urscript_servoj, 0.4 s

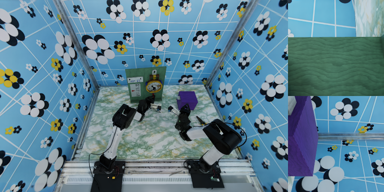R joints 34 95 25 70 62 -89, 363 -239 172, 88 -47 0, 0 -1 100, 29. L joints -29 137 72 63 6 90, 524 -9 83, 82 -57 -5, -5 2 -100, 29. Camera -129 66 893, 64 1 -77, 0 -100 -2
servoj([0.5949, 1.6524, 0.4368, 1.2151, 1.0748, -1.5612]) # right
rq_move(177) # right
servoj([-0.5014, 2.3950, 1.2529, 1.1064, 0.0964, 1.5701]) # left
rq_move(177) # left

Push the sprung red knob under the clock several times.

rq_move(175) # right
servoj([-0.5018, 2.3523, 1.2474, 1.1041, 0.0959, 1.5758]) # left
rq_move(180) # left
